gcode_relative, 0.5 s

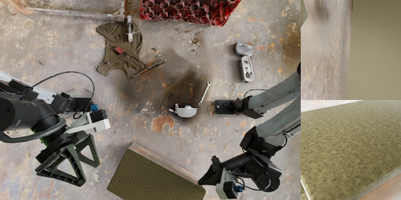R -283 -176 169, -48 85 -24, 87 50 4, 0. L -189 140 373, -71 -69 -10, -7 -7 99, 91. Camera -82 -3 715, 16 2 -99, 2 -100 -2

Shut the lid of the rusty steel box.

T1 G91 G1 X20.6 Y-40.3 Z28.8 A-6.7 B-3.7 C0.6 S43.7
T2 G91 G1 X-0.3 Y0.1 Z0.9 A-0.3 B-0.2 C0.0 S91.9
